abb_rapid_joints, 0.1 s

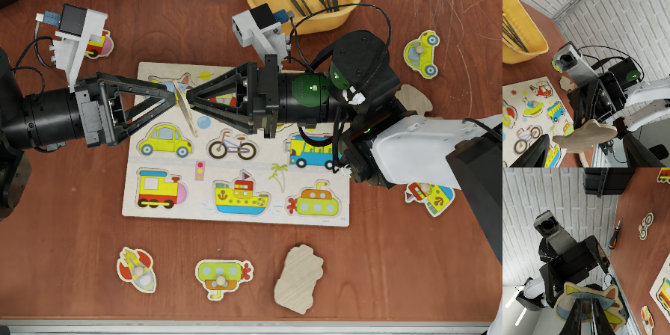R joints 34 111 47 64 -57 88, 292 59 160, -2 100 -1, 2 -1 -100, 11. L joints -10 83 28 40 64 -44, 291 101 171, 26 -96 -12, -49 -24 84, 71. Camera -2 5 850, 30 -1 -96, 0 -100 1
T_ROB_R: MoveAbsJ [33.8,111.4,47.4,63.9,-57.5,87.9], vmax, fine, tool0;
T_ROB_R: g_MoveTo 11.3;
T_ROB_L: MoveAbsJ [-10.1,83.3,28.0,40.3,64.0,-43.6], vmax, fine, tool0;
T_ROB_L: g_MoveTo 71.0;

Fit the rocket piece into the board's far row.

T_ROB_R: MoveAbsJ [36.8,105.2,51.9,35.8,-41.1,75.2], vmax, fine, tool0;
T_ROB_R: g_MoveTo 0.0;
T_ROB_L: MoveAbsJ [-10.2,70.4,27.8,8.2,61.1,-12.3], vmax, fine, tool0;
T_ROB_L: g_MoveTo 30.7;
